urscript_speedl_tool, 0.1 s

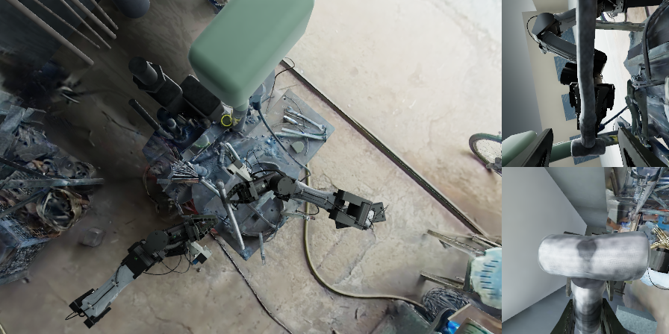R -83 966 -59, -87 -33 -36, -35 94 -2, 26. L -125 953 -120, 91 22 34, -24 97 1, 65. Camera 2073, -1 100 5, 100 1 0

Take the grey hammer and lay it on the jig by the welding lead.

speedl(in_tool([0.000, 0.000, 0.000, 0.00, 0.00, 0.00]), a=5) # right
rq_move(239) # right
speedl(in_tool([0.004, 0.011, 0.099, -0.12, 0.02, 0.04]), a=5) # left
rq_move(72) # left
